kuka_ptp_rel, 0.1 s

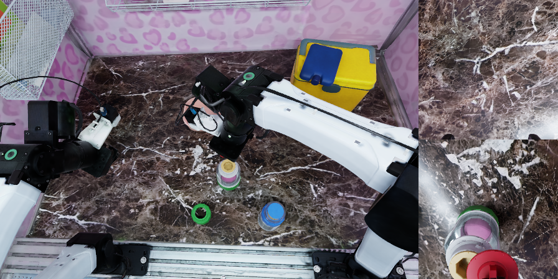R joints 49 108 98 -69 -3 -13, 251 1 156, 6 16 -99, 88 -47 -2, 3. L joints -1 55 50 -56 -1 27, 237 301 174, 48 1 -87, -41 -88 -23, 51. Camera -4 -8 699, 46 9 -88, 4 -100 -8

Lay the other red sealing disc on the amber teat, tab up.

R: PTP_REL {A1 0.40, A2 -0.82, A3 -1.38, A4 0.57, A5 0.13, A6 0.50}
R: GRIP(0.0)
L: GRIP(52.1)
